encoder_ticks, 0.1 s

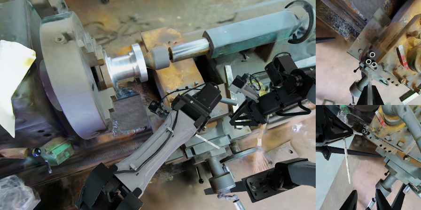R joints -5 75 55 -70 -44 -35, 213 -207 278, 5 70 -71, 51 -63 -59, 29. L joints -58 118 103 -66 -10 -100, 256 -42 232, 23 -2 -97, 65 -74 17, 7. Camera 67 93 893, 39 -12 -91, -30 -95 0
1989,2906,2678,1248,1550,1653,29,1385,3396,3223,1293,1932,912,7

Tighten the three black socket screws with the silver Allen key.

1989,2905,2678,1248,1550,1653,30,1383,3390,3206,1330,1886,794,0
